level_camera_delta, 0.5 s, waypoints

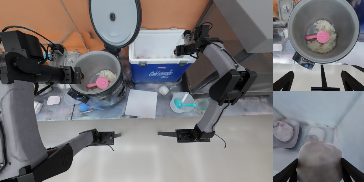R 325 530 549, -18 78 60, 97 6 22, 75. L -298 388 240, -3 88 47, 100 1 4, 92. Camera 882, 1 92 40, 100 -1 0

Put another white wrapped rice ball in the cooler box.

R502502522507506496499 L500500500
